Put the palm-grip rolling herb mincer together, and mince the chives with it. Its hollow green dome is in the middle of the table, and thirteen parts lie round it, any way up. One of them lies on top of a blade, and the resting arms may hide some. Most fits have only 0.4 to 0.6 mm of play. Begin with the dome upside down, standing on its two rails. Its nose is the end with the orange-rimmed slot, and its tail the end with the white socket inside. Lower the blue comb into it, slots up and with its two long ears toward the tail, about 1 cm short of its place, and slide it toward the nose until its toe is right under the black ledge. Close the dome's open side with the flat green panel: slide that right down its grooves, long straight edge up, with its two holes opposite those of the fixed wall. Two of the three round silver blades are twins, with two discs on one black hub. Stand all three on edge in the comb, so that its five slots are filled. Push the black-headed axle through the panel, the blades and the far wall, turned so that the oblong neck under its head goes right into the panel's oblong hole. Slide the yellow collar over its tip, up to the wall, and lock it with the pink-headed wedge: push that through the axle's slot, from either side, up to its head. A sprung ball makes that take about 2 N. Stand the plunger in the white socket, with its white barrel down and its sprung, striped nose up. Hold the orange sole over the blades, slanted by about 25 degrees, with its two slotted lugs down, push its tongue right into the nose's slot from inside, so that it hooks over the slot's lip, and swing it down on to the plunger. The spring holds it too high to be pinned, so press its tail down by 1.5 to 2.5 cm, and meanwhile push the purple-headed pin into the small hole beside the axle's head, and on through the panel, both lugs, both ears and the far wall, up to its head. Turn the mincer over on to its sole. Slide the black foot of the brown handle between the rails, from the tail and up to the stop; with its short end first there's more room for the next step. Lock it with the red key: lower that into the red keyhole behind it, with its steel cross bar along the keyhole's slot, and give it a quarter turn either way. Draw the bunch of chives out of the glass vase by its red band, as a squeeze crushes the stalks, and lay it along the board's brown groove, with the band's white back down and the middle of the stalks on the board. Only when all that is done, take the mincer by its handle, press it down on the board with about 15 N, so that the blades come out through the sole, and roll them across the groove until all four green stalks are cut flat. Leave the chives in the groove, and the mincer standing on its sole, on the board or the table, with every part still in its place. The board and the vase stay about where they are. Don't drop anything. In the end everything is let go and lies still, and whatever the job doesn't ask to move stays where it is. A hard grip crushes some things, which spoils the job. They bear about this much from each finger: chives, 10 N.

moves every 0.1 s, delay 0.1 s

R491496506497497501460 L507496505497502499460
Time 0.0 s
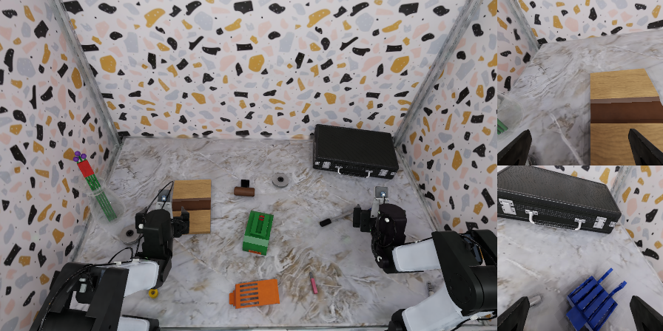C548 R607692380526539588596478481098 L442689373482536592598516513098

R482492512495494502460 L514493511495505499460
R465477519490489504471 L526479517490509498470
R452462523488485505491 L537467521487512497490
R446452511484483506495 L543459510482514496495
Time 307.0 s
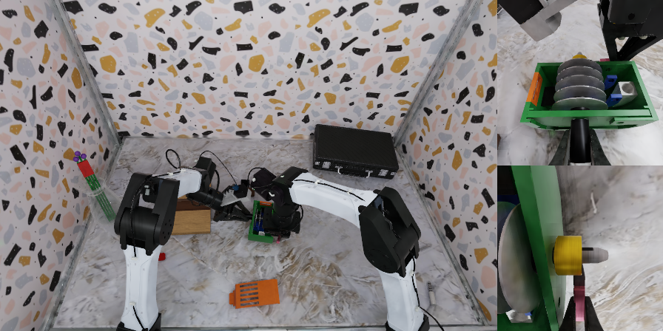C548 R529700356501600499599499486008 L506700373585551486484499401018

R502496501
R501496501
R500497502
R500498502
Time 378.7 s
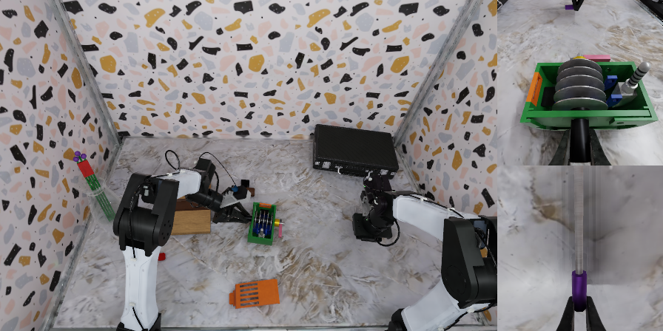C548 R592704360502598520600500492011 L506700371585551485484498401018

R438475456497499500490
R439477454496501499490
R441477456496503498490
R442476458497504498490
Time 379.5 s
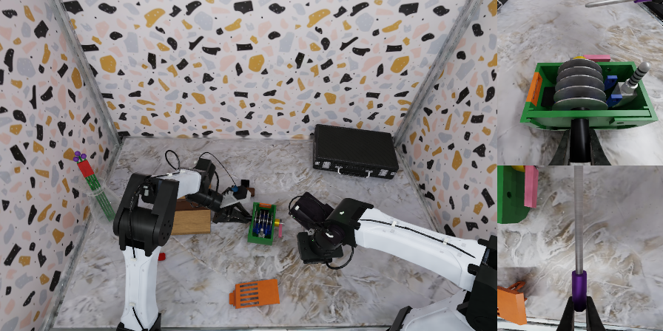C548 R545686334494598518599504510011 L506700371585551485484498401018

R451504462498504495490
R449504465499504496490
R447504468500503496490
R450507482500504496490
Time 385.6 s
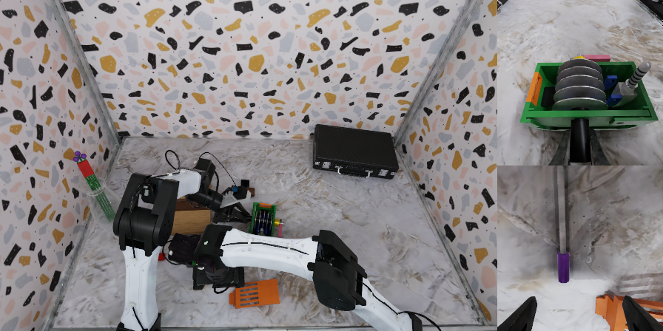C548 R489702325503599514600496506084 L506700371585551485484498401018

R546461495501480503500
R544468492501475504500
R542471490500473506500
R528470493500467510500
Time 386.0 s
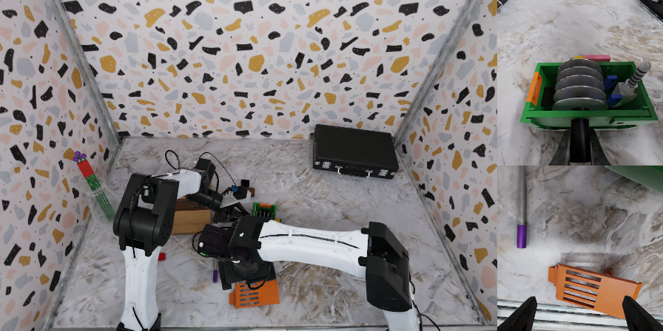C548 R506691322502599513597495523084 L506700371585551485484498401018

R513468497499461514500
R501471499501455517500
R499476497502451518500
R501483494505449518500
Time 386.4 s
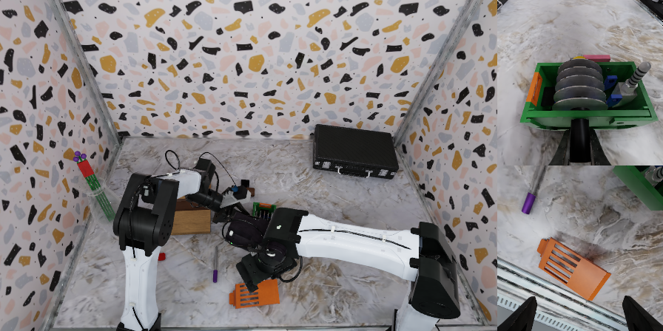C548 R514683321488599509583505556084 L506700371585551485484498401018

R502487493507449520500
R502495492510450521500
R502500492512450523500
R502505491515452523500
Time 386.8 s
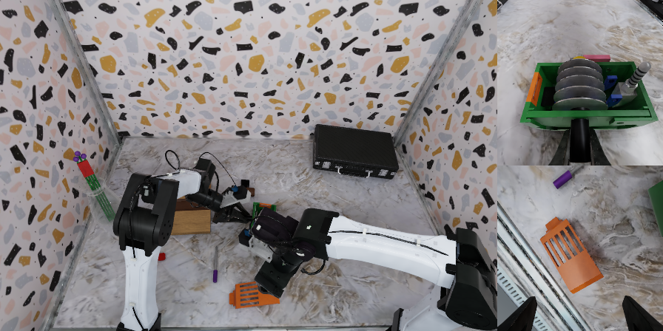C548 R519682319473596503548511587084 L506700371585551485484498401018

R501506491517454524500
R496501493516462523500
R492497496514470521500
R487491499511480517500
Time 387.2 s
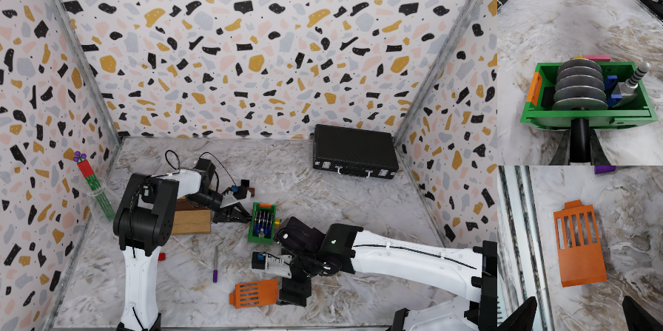C548 R524688316460592498509506599084 L506700371585551485484498401018

R488490500507488513500
R489489500504493510500
R492490500502496509500
R494491499502498508500
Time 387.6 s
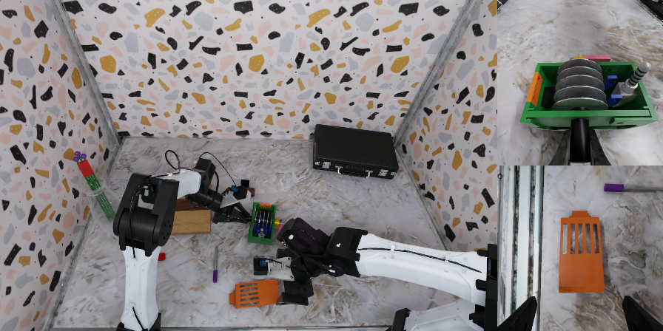C548 R522688316454589498496500600084 L506700371585551485484498401018

R495492500501499507500
R496493499501499506500
R496495500500499504500
R498499500
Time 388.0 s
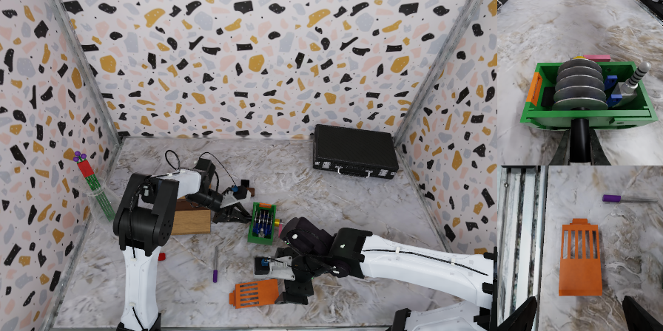C548 R521686316449586499494498600084 L506700371585551485484498401018

hold
hold
R501502499
hold
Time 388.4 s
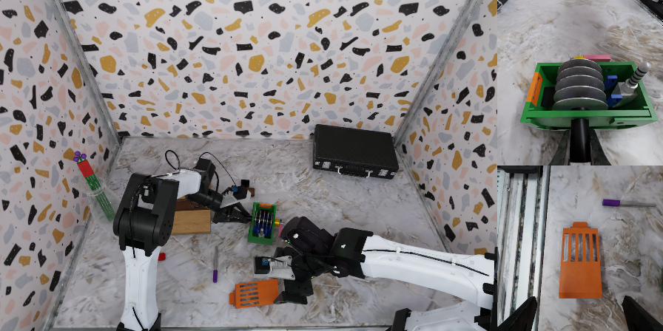C548 R520685316448585498494498600084 L506700371585551485484498401018

hold
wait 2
R499508500
R497516500500501499500
R495525500
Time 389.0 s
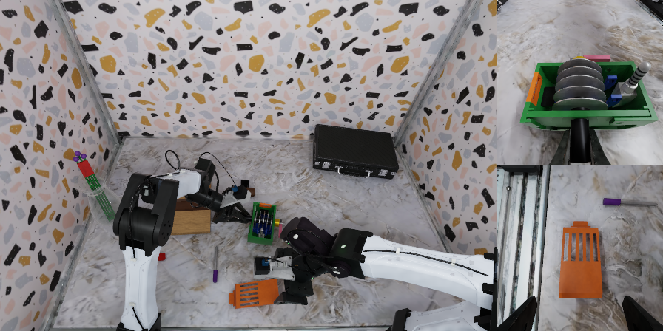C548 R521686315448585498494498600084 L506700371585551485484498401018

R493529502
R492527503
R493516503
R491511503
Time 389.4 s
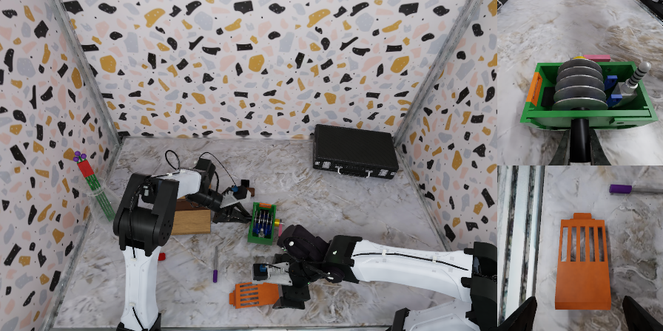C548 R520695315449586497494500600084 L506700371585551485484498401018

R491510503
R491513502
R494515502
R495511502
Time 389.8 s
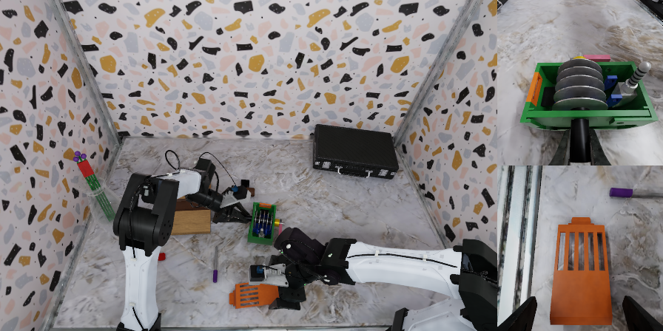C548 R518697316448585497494499600084 L506700371585551485484498401018

R495510502
R495510502
R495513502
R497511501500502498500
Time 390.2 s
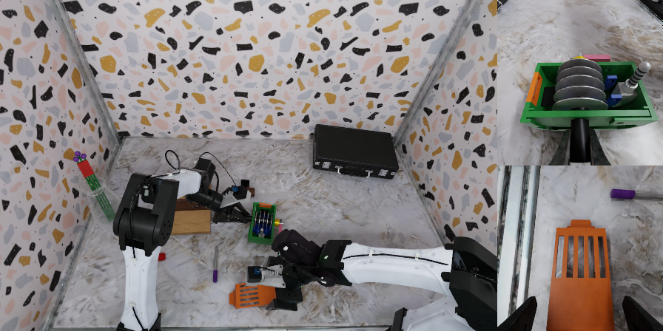C548 R516699316447585498494499600084 L506700371585551485484498401018

R498509501500502498500
R499506501
R500505501
R500506501
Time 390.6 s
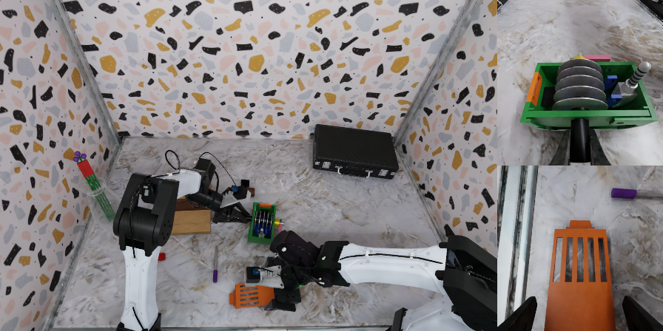C548 R516700316447585498494499600084 L506700371585551485484498401018

R500506501
R501505501
R500503501
hold
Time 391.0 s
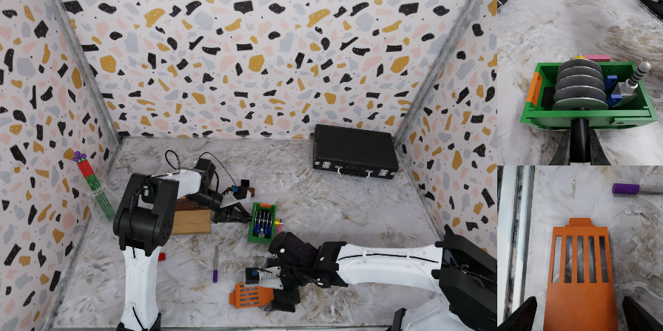C548 R516701316448586498495499600084 L506700371585551485484498401018

hold
hold
hold
hold
R500499500500500500460
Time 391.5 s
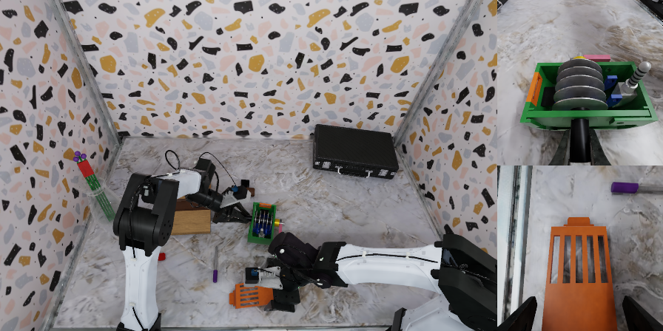C548 R516702316449586499495499600084 L506700371585551485484498401018

R500499500500500500460
R500499500500500500460
R500499500500500500460
R500499500500500500460
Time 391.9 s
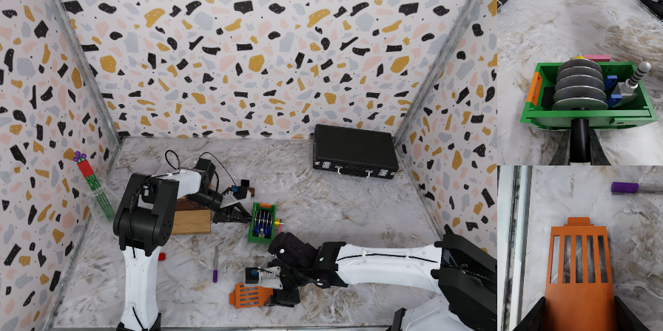C548 R516702316449586499495499600061 L506700371585551485484498401018

R500499500500500500460
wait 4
R500488500
R500477501
R500455501
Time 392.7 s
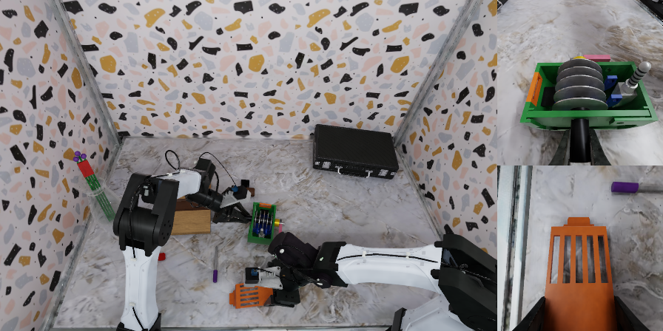C548 R516701316450586498495499600061 L506700371585551485484498401018

R498435502
R498423506500505501490
R502424508497511498490
R507448515492523492490
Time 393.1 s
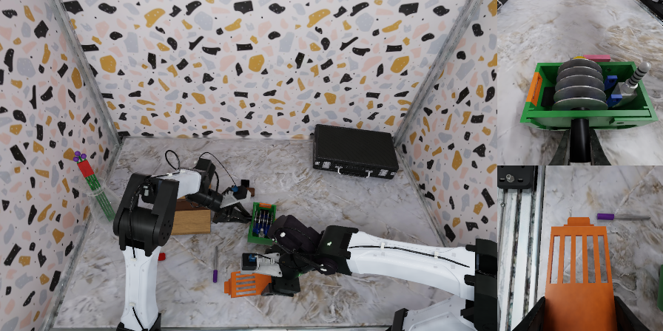C548 R513681318447584500497498600061 L506700371585551485484498401018

R511470521489532487490
R511492528487540485490
R511504533486545484490
R510506536489548486490
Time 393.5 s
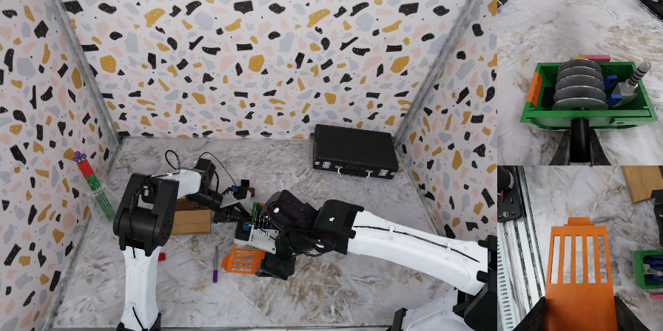C548 R511669324454589507525505597061 L506700371585551485484498401018

R508501538492550488490
R508498539495550491490
R508498540496551492490
R511500540498552493490
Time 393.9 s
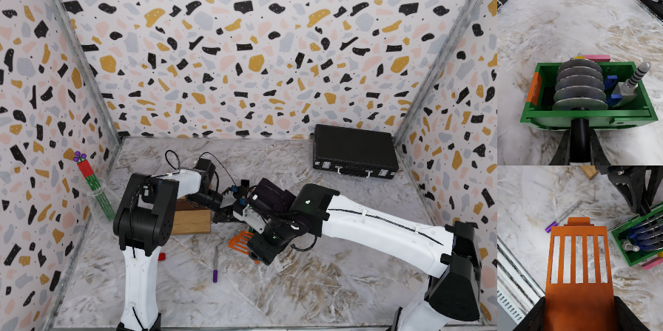C548 R511670335470594517566508575061 L506700371585551485484498401018

R512501540500552493490
R514501539502552494490
R515501539504552495490
R517503538506551496490
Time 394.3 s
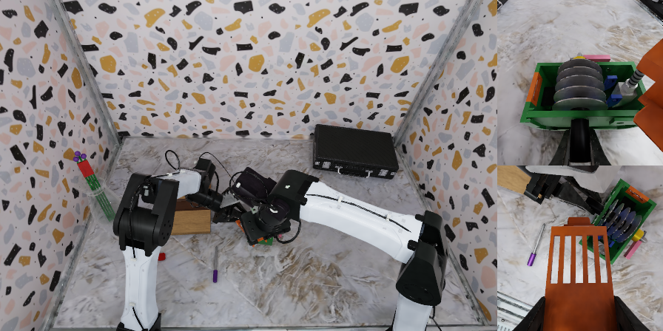C548 R511671346486595526593504536061 L506700371585551485484498401018

R518506537507549496490
R517516527506537496490
R515523519505525496490
R513518510504514497490
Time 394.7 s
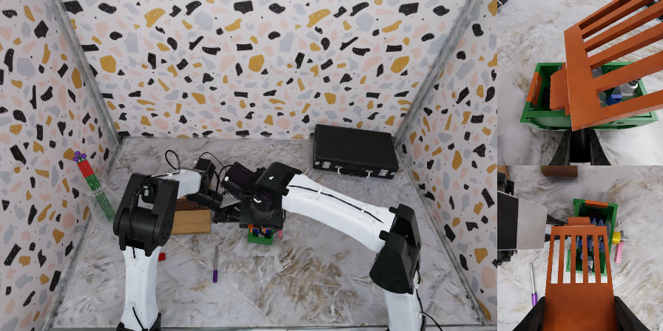C548 R514675354501594533600501492061 L506700371585551485484498401018

R510512508503508497490
R507505508503505498490
R506502508503503498490
R506502508503502498490
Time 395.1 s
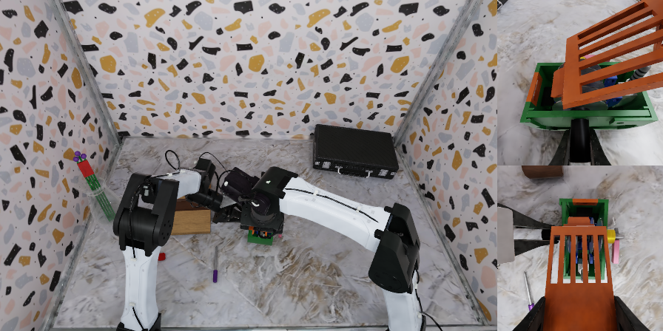C548 R514677355503594534599501487061 L506700371585551485484498401018

R507502507503502497490
R507503506502502497490
R505502504
R503502502
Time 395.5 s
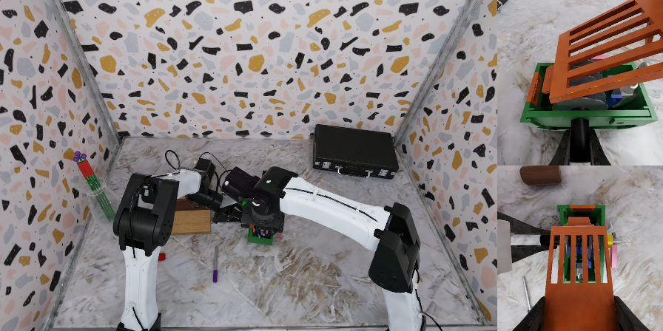C548 R515677356505593536599501486061 L506700371585551485484498401018

R502502500
R501502499
R500502499
R500502499
hold
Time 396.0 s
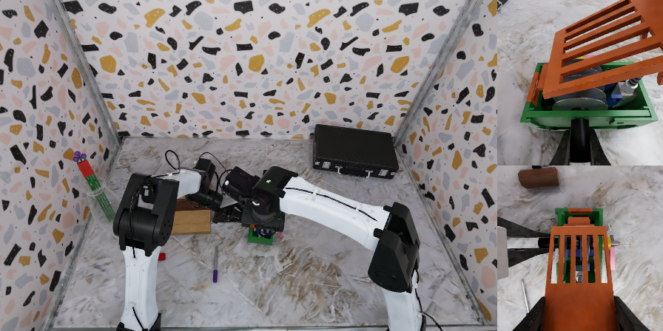C548 R516677357506593536599500485061 L506700371585551485484498401018

hold
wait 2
R500504501
R500507503499499500490
R501509504
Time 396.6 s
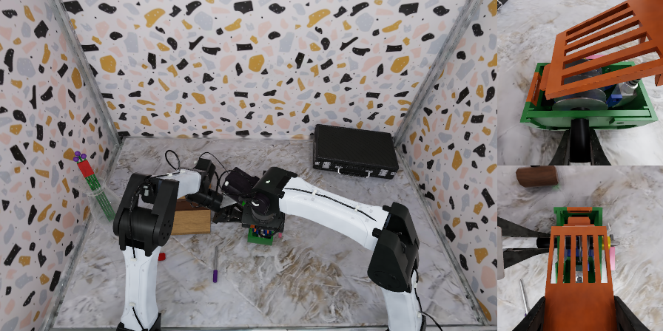C548 R516678357507593536599499485061 L506700371585551485484498401018

R500506504
R499506504
R498506504499498501490
R498507505
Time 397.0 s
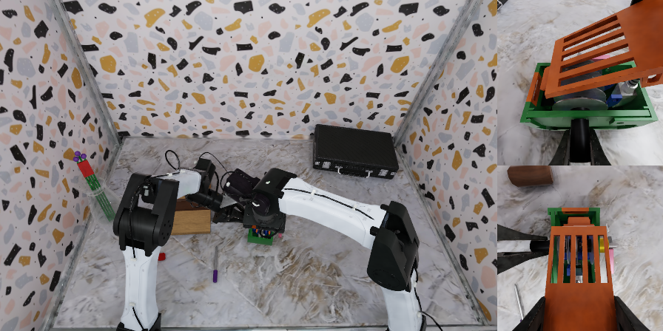C548 R517680358507593536599498484062 L506700371585551485484498401018

R498507505
R498505503
R497503501
R497501499
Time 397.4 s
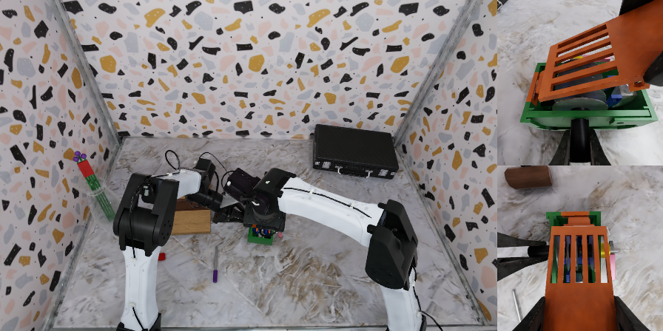C548 R517682359508593536599498484062 L506700371585551485484498401018

R497501499
R497500499
R498500499
R498501499
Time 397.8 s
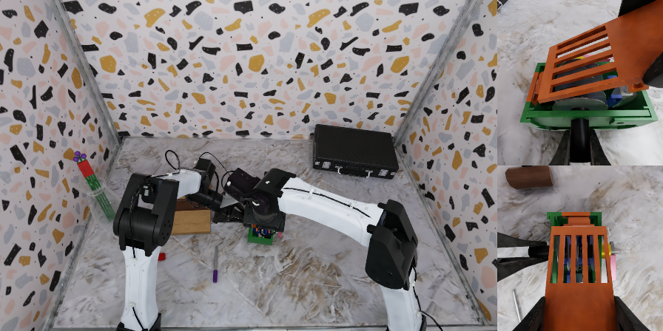C548 R517682359507593536599498485061 L506700371585551485484498401018

R498500499
hold
hold
hold
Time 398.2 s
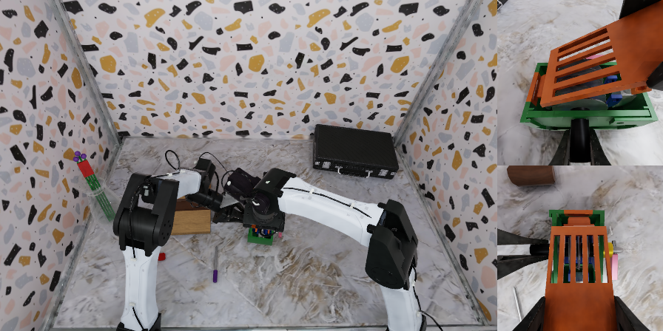C548 R517682359506594535599499486061 L506700371585551485484498401018

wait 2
R500500502500501501490
R500501504
R500501506
R499501507
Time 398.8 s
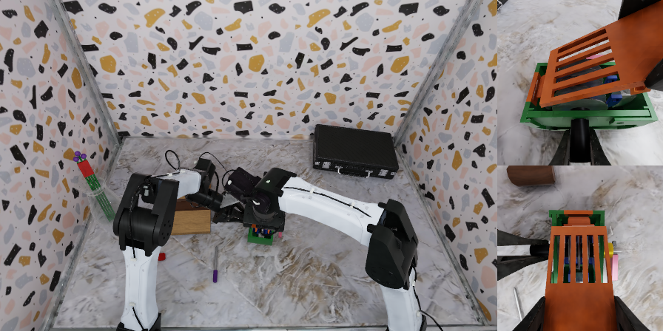C548 R517683360506594534599499485061 L506700371585551485484498401018

R499501506
R498499505501501500490
R499496505
R499495505
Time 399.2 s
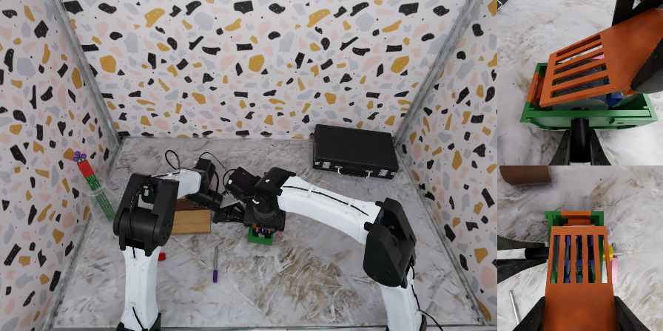C548 R518684360507594533599498485061 L506700371585551485484498401018

R499494505
R499494505
R499494505
R499494505
R499494505
R499494505
R499495504
R499496504
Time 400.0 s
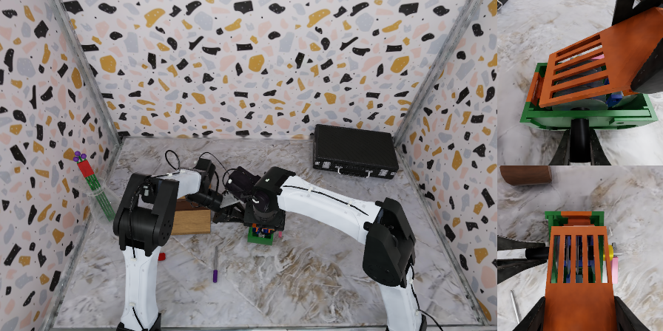C548 R517684360507594533599498485061 L506700371585551485484499401018

R500497504
R500498503
R500499503
hold
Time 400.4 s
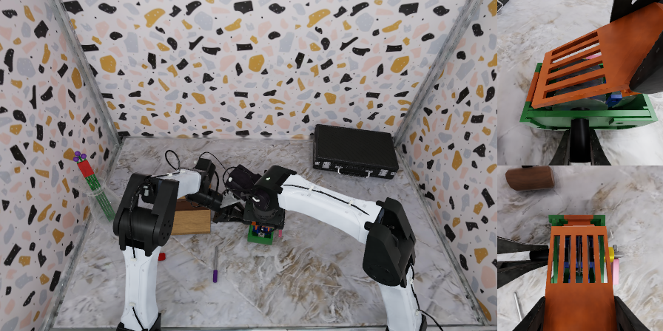C548 R517683362506594534599499485061 L506700371585551486484499401018

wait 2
R501502501
R501504504500500500490 L499500499
R501503504
R501503503
R500502502
hold
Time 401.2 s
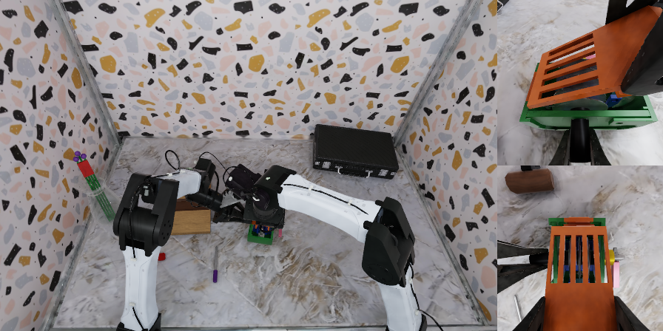C548 R517684363506594535599500484061 L506700371585551486484499401018

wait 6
R499503496503500500490
R498505493507501500490
R498508492510501499490
R499506492513501499490 L500500498
R500507493513501499490
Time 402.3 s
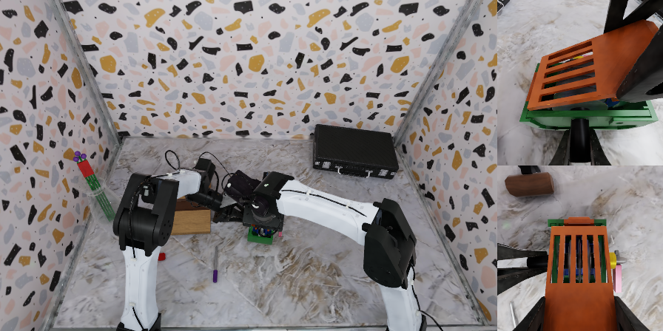C548 R517686362508591541599499484061 L506700372585550486484499401018

R500507493513501500490
R499508494513501500490
R499508493513501500490
R499504494509501501490
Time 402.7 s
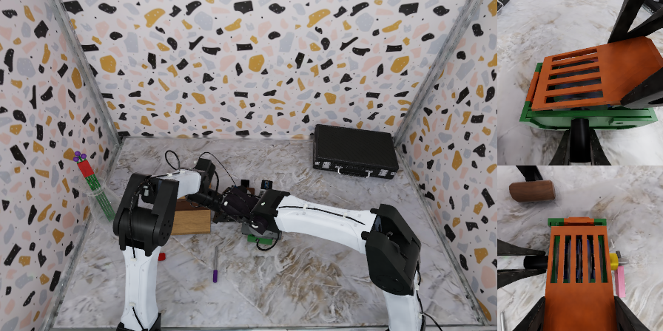C548 R517689361511584553599498484061 L506700371585550486484499401018

R499504495508501502490
R499504494508501502490
R499504494508501502490
R499505495509501501490
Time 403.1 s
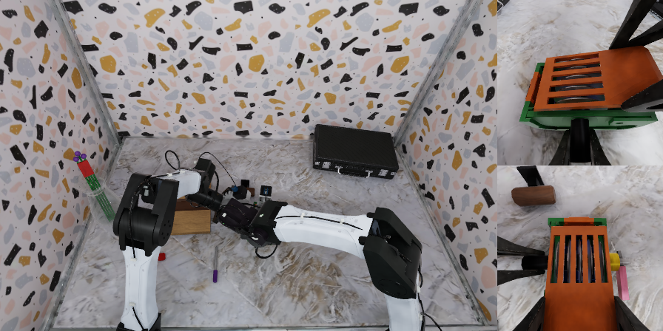C548 R517691360512579560599498484061 L506700371585550486484499401018

R500506495510501501490
R500505495509501501490
R500503496506501502490
R500500496503501502490
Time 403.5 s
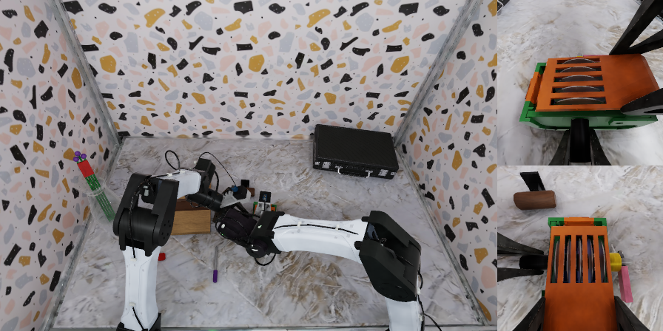C548 R517692360513573567599498484061 L506700371585550486484499401018

R500500497502501502490
R500499496502501502490
R500499497502501502490
R500499497
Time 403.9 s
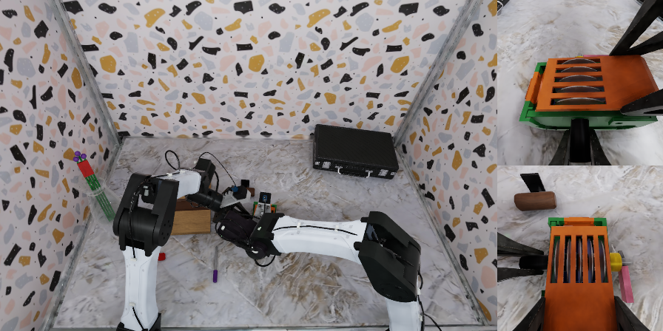C548 R516693359513572568599498483061 L506700371585550486484499401018

R501499497
R501499498
R501499498
hold
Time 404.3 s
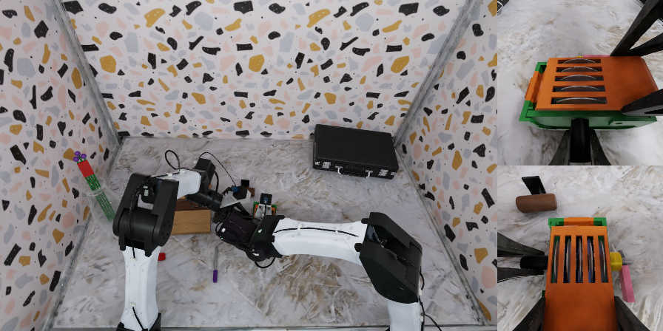C548 R516692359512571569598500483061 L506700371585550486484499401018

hold
hold
L500501502500499500523
L500501503500499500523
L500500505501500500515
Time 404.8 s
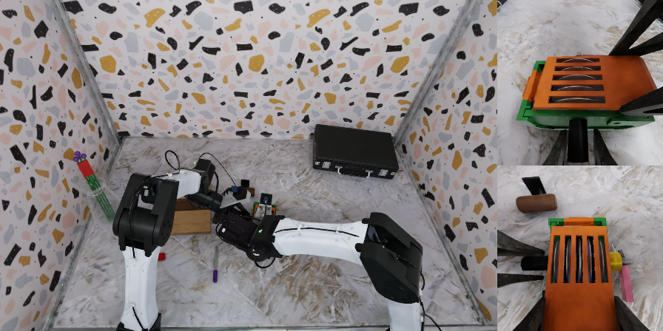C548 R516692359512571569598500482061 L505700370585551484484496401039

L502499508503500499500
L502499509504500499500
L503499510505500499500
L503499510505500499500
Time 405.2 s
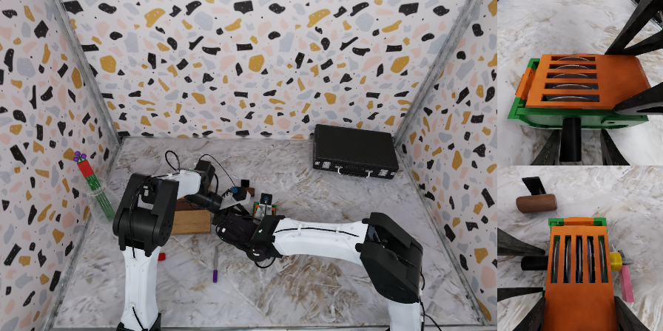C548 R516692359512571569598501482061 L505700369585551483484495401040

L503499510505500499500
L502499509504500499500
L501499508
L501500505
L500502501
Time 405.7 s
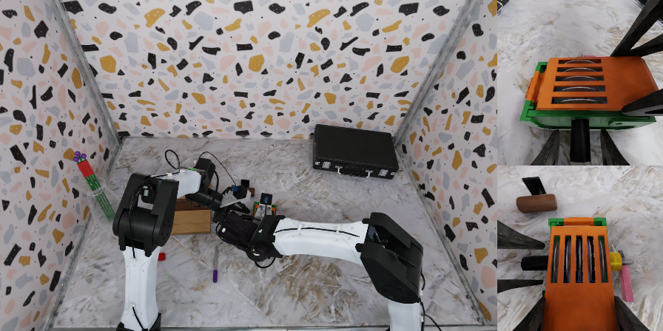C548 R516692359512571569598501482061 L506699371585550486484499401040

L500504499
L500504498
L500504498
L499504498
L499504499
L500503499
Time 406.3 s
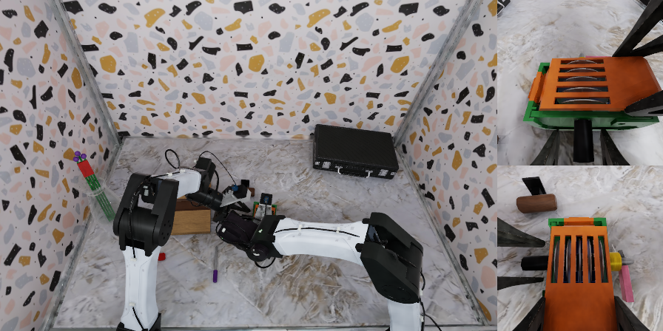C548 R516692359512571569598501482061 L506699372585550486484499401040

hold
hold
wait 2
L489494502500499500495
L478488504500499500495
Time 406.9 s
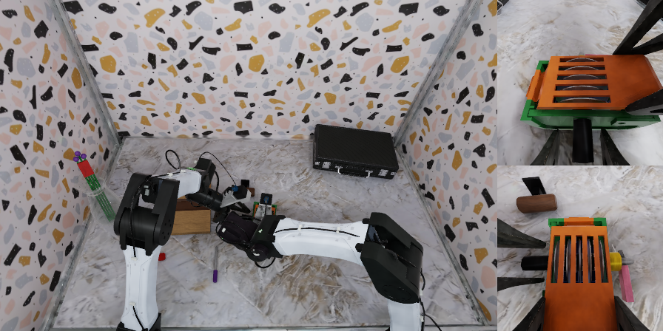C548 R516692359512571569598501482061 L506700372585550485484499401039

L469483505500496501495
L464480505500493502500
L464481496499483504500
L465480490501474505500
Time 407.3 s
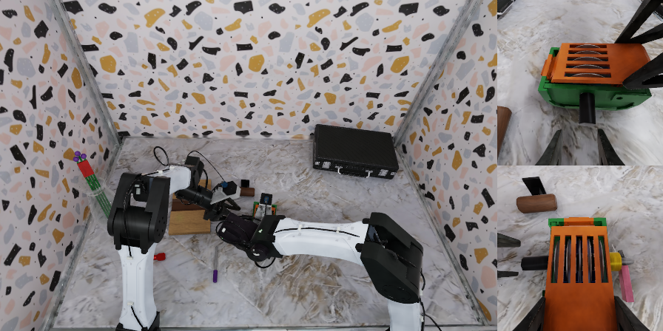C548 R516692359512571569598501482061 L496698374586551491491497400034

L467479485500466506500
L470480494500461505500
L476483499497458505500
L480486499492457505500
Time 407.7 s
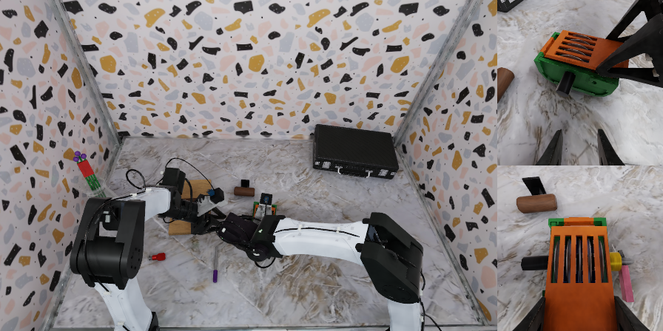C548 R516692359512571569598501482061 L488694364582556511518492402034

L483487498488456504500
L485488497486455503500
L486490493484454501500
L485492491482453501500
